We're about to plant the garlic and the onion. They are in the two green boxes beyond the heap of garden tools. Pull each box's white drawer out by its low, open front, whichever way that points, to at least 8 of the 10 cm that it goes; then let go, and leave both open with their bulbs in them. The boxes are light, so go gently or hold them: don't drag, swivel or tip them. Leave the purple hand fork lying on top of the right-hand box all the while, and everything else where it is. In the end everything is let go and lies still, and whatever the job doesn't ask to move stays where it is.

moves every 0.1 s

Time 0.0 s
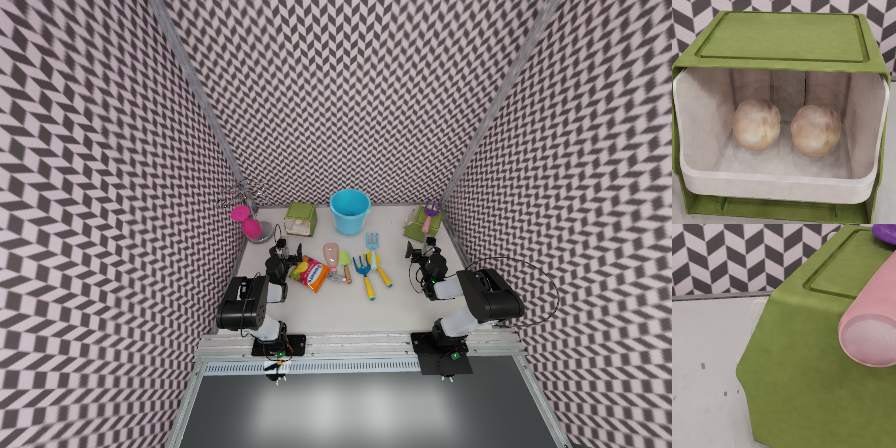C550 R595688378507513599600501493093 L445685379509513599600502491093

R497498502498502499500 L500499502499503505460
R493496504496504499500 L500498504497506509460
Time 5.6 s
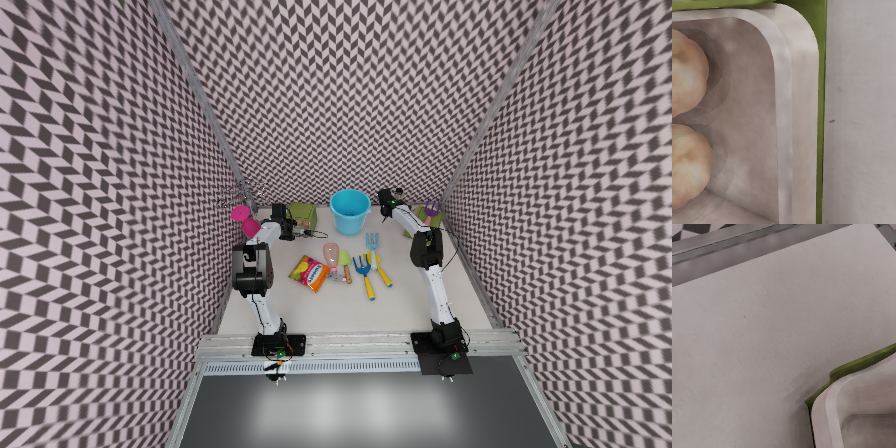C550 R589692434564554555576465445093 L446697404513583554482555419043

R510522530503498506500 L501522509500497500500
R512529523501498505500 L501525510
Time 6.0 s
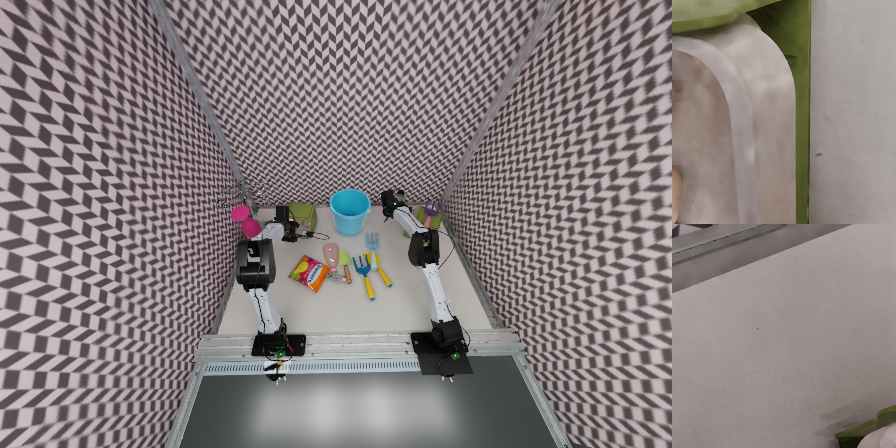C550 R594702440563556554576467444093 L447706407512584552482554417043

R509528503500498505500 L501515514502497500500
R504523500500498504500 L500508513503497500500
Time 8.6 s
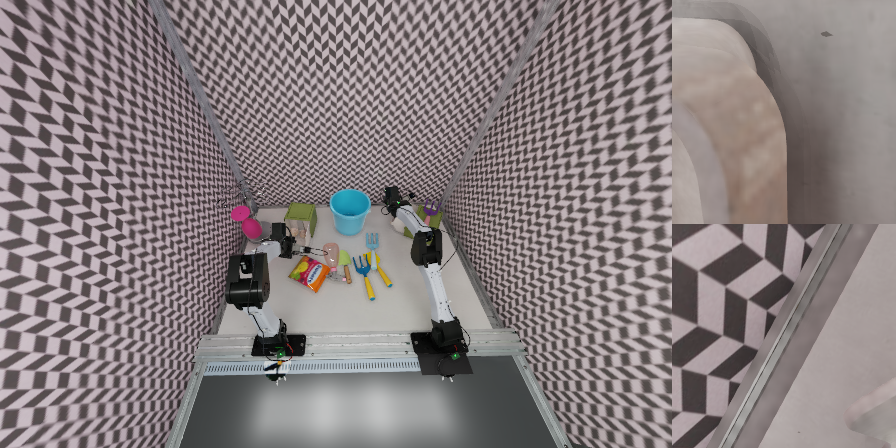C550 R584698451536561571548553430093 L444710387510584553483554418025

R486501508505499512500 L497496489
R486501508504498510500 L497495490
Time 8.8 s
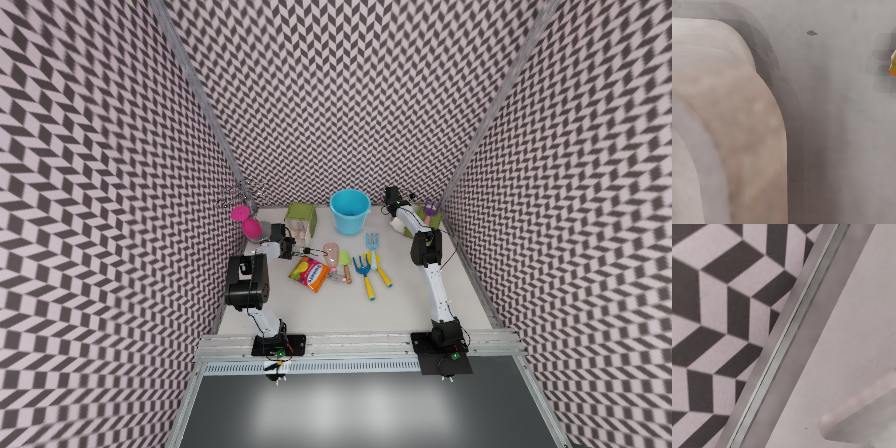C550 R584698451535561571545555430093 L444710386510584553483554418025

R485500509505498509500 L497495491
R485499509505498509500 L497495491
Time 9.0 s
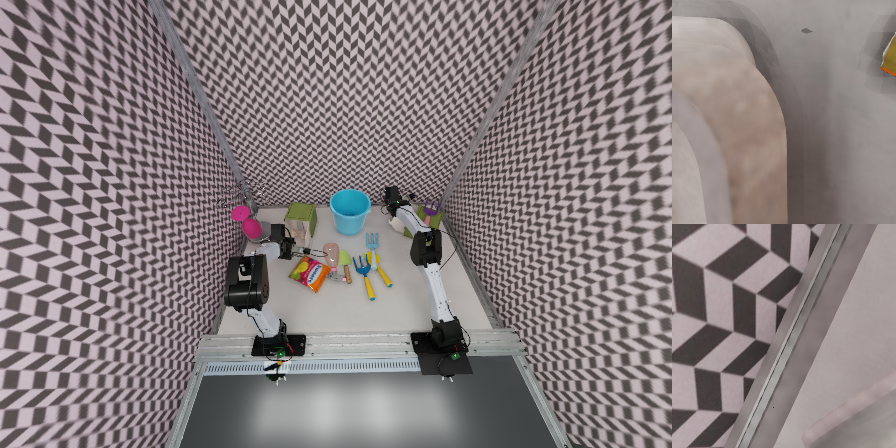C550 R583698452534561572544557431093 L444710386510584553483554418025

R486499507504497508500 L498496492
R486499507504497506500 L498496493
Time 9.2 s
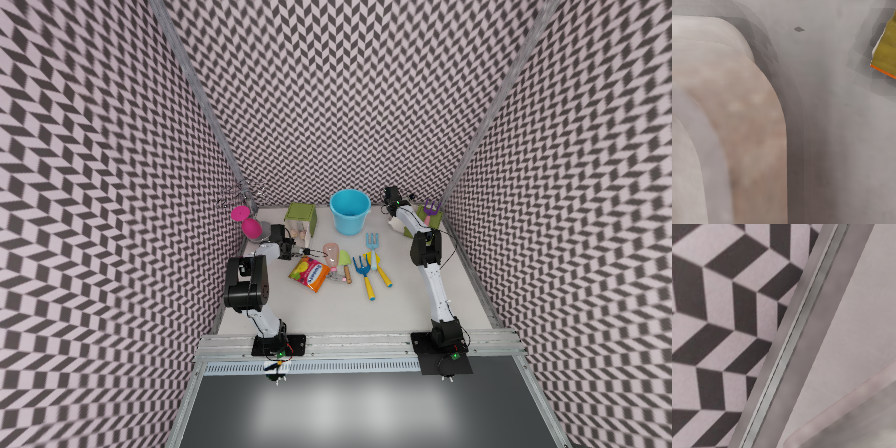C550 R583698452534561572541559431093 L444710385510584553483554418025

R487499507503496505500 L498496495
R487499507503496504500 L498496495
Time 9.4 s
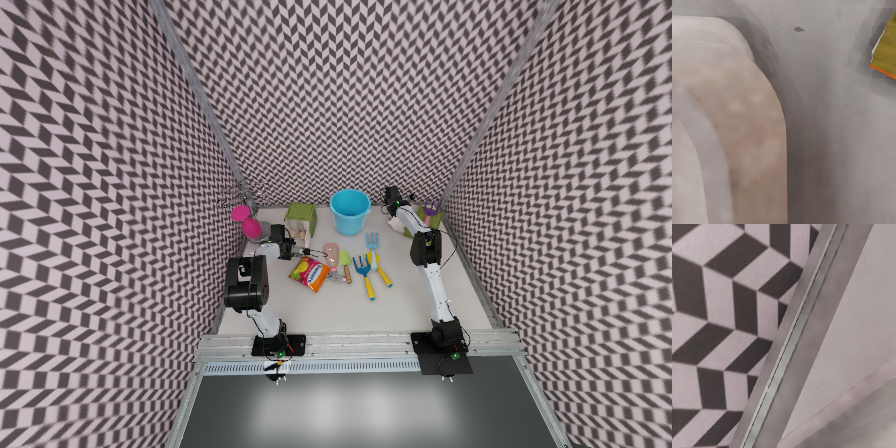C550 R583698452533561572541559431093 L444710385510584553483554418025

R487499507503496504500 L498496495
R488499506503496504500 L499496496
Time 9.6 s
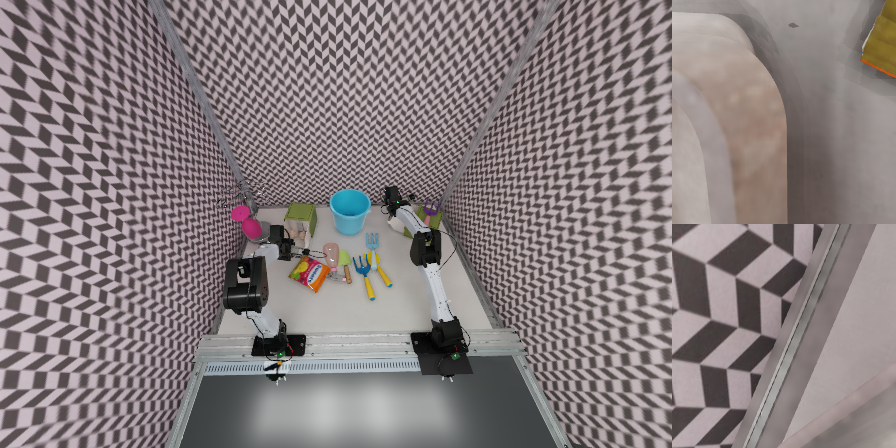C550 R582698452533561572541560431093 L444709384511584553483555418025

R489499505503496503500 L500497498
R492499504502497502500
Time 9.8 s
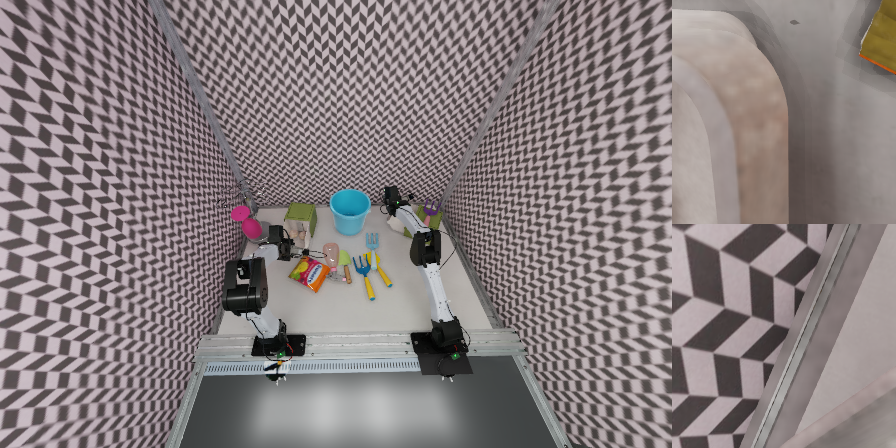C550 R580698453530560574541562433093 L443709384511583554484555418025

R495500502
R499502500
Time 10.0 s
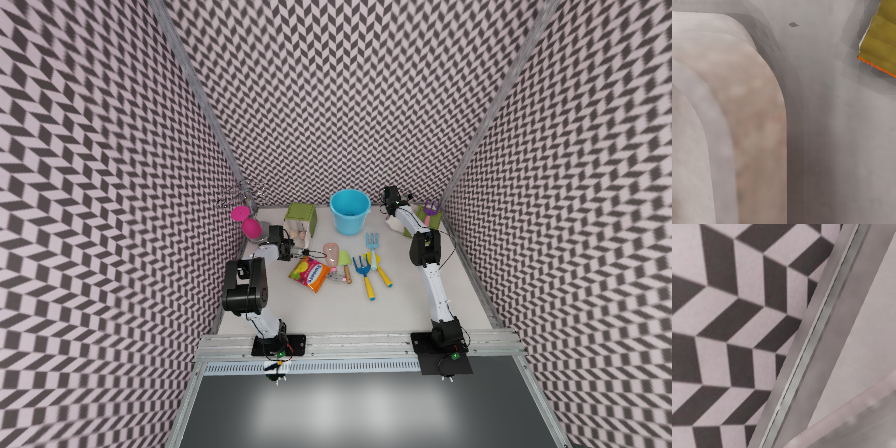C550 R579698454529560575541563434093 L444709384511583554484555418025

hold
R501502500
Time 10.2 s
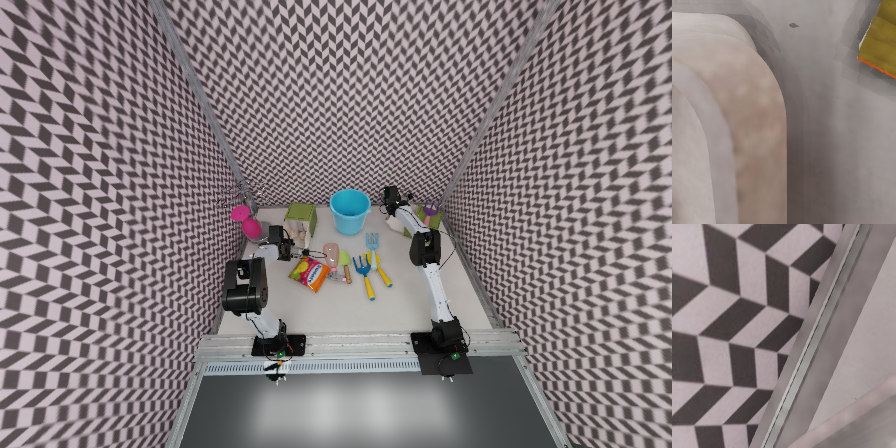C550 R579698454528560575541563434093 L444709384511583554484555418025

R501502499
R501502499
R501503499
R501502499
R501502499
R501502499
R501502499
R501502499
R501502499
R501502499
R501502499
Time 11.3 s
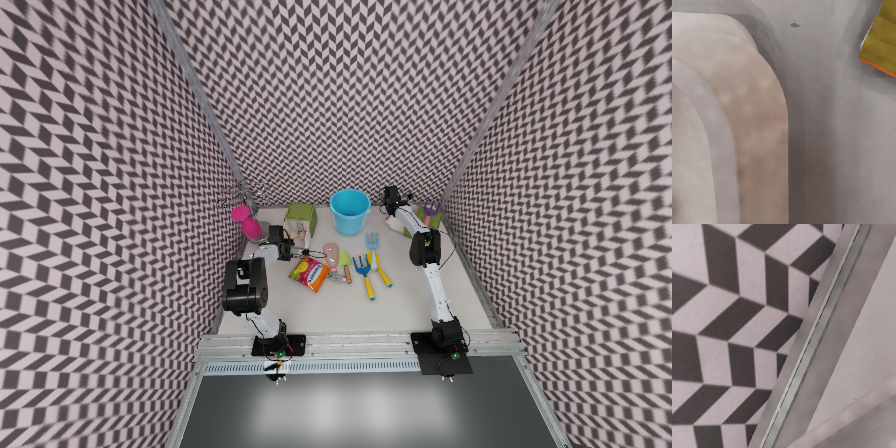C550 R579698454529560575541563434093 L444708384511583554484555418025

R501502499
hold
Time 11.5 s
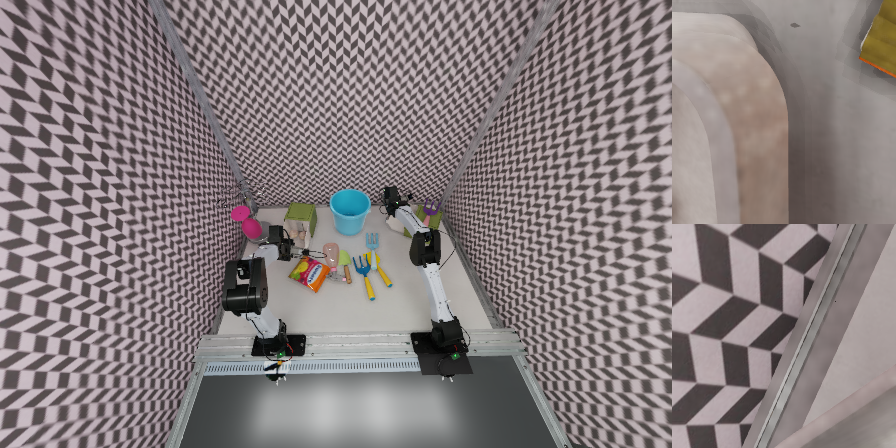C550 R579699454529560574541562434093 L444708384511583554484555418025

hold
R501498501
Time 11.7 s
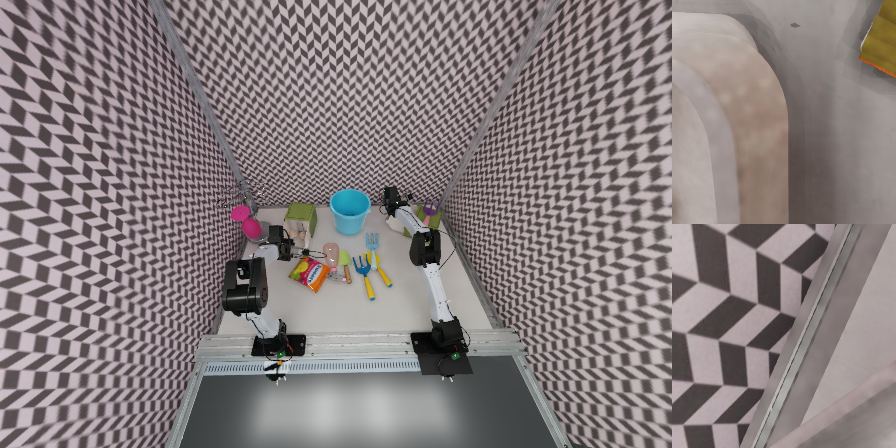C550 R579699454529560574541562433093 L444708384511583554484555418025

R500498501
R502494502 L499498499500500500505
R503491503502501500500 L499496498500500500505
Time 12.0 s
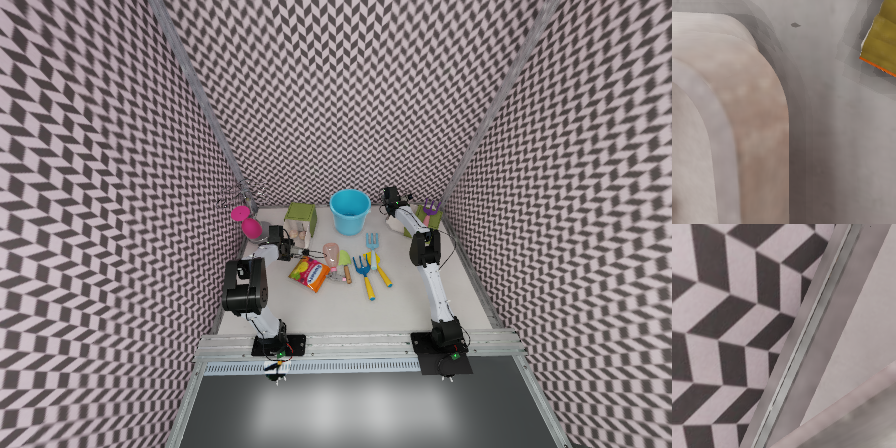C550 R579699454529560574541562433093 L444708384511583554484556419028

R505481503504501499500 L499489495500500500529
R507471503506501498500 L499483492500500500526
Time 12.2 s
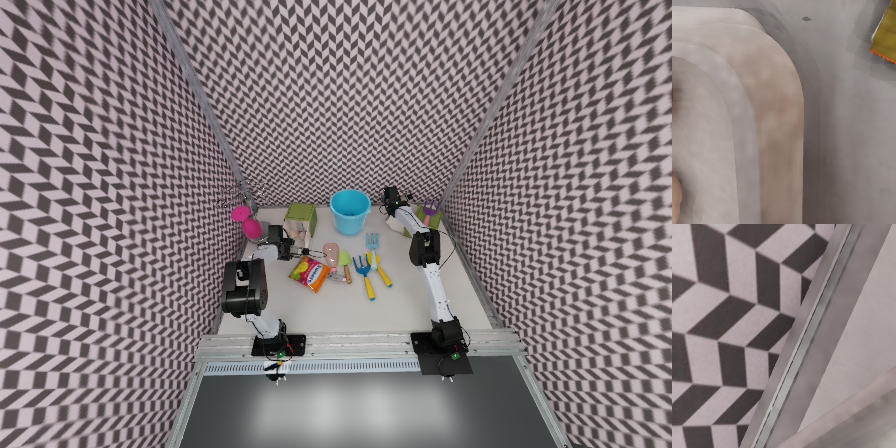C550 R579699454529560574542562433093 L443706384511582556484557419048

R508457501508502497500 L499477488499500500514
R509445498511503496500 L498472487
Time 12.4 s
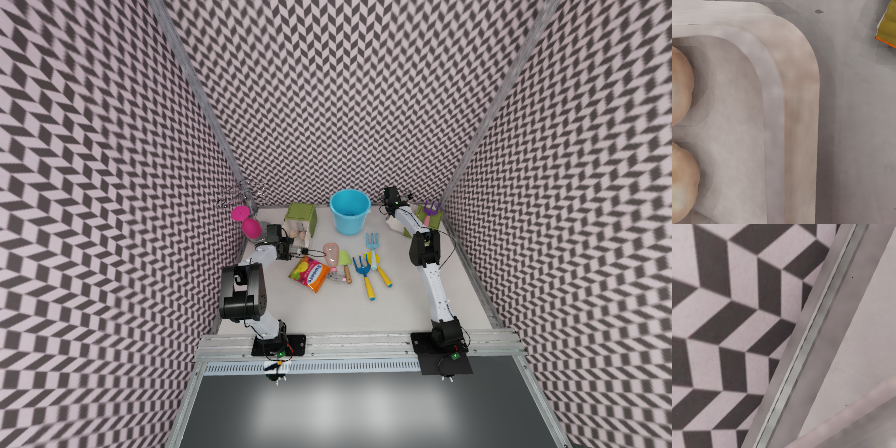C550 R580699454530560574543561433093 L443702382511582556484557420054

R508432494513503496500 L498470486
R506417492516504495500 L498467488
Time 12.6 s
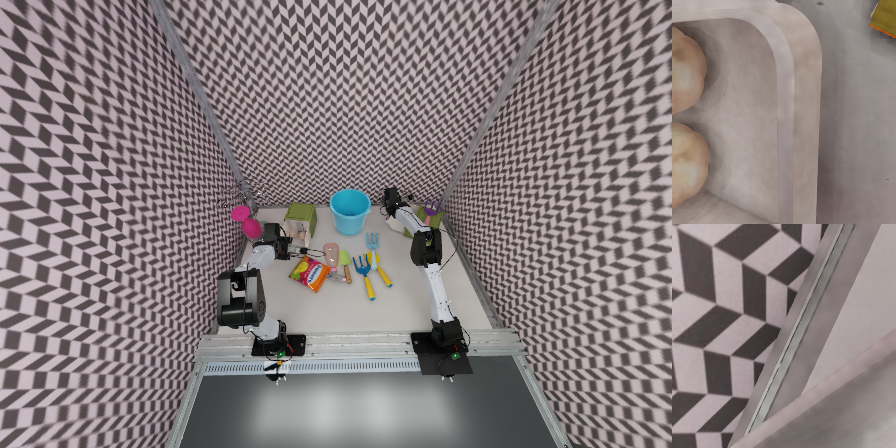C550 R581698452532559574543560433093 L443698380510582556484557420054

R504418497516503497500 L499476492
R502420496517503497500 L500479492
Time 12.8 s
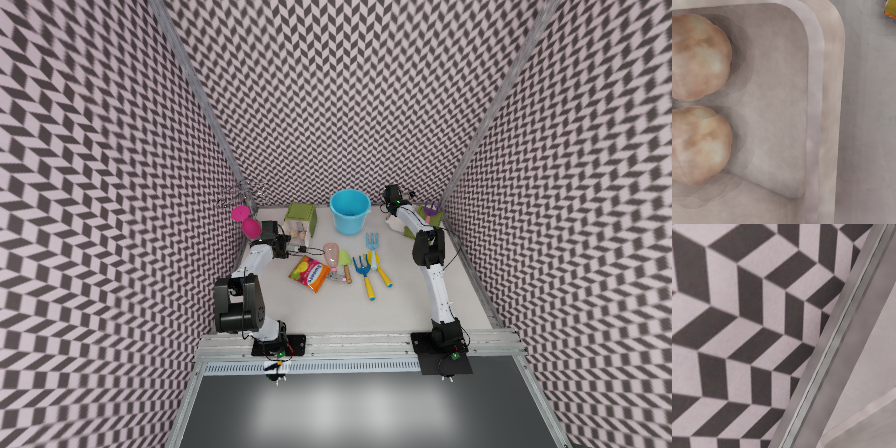C550 R581689452534554577544563436093 L442693379510582557484558420054

R502429493515503497500 L500480491497501500500
R504445493511503497500 L500484493497501500500
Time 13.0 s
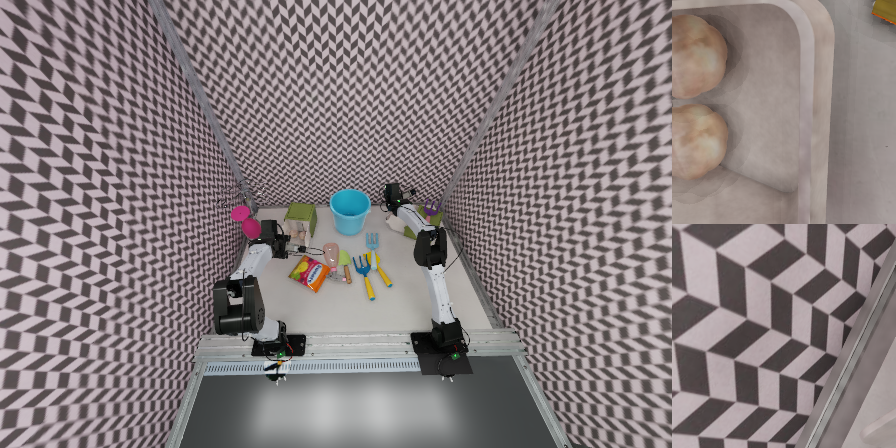C550 R581685451535551579545565438093 L442691378510583555484556419054

R504451496510502498500 L500486497
R504456498509502499500 L501493499
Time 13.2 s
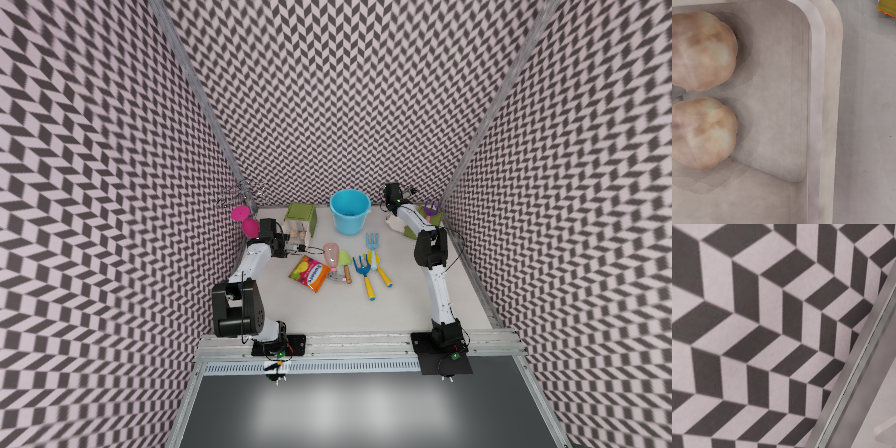C550 R580683451535550579545565439093 L442689377510582556484557419054

R504460498508502500500 L501497499
R504460498508502500500 L500496501
